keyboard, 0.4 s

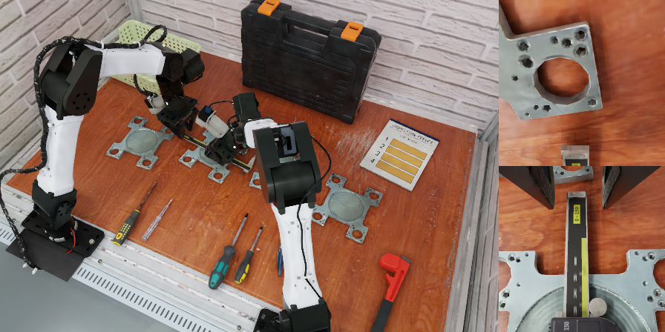R -97 860 707, -60 71 37, 53 1 85, 55. L -182 852 759, 10 99 -8, 54 1 84, 35. Camera 882, 0 80 60, 100 0 0

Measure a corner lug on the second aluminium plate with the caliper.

R> a1 L> a13 r26 w7 i9 e28 j7
